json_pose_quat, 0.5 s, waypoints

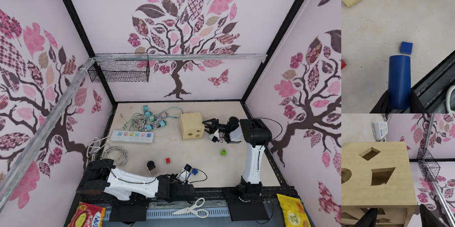R 404 -145 118, 23 97 0, 1 0 100, 60. L 67 18 96, 50 -42 -76, -62 -78 2, 28. Camera -139 85 884, 65 -1 -76, -2 -100 -1
{"right": {"position": [0.404, -0.145, 0.118], "rotation": [0.075, 0.086, 0.703, 0.702], "gripper": 0.060}, "left": {"position": [0.067, 0.018, 0.096], "rotation": [0.123, 0.886, -0.307, 0.324], "gripper": 0.028}}

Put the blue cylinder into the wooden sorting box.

{"right": {"position": [0.406, -0.138, 0.116], "rotation": [0.081, 0.094, 0.702, 0.702], "gripper": 0.059}, "left": {"position": [0.066, 0.015, 0.116], "rotation": [0.130, 0.869, -0.343, 0.332], "gripper": 0.000}}
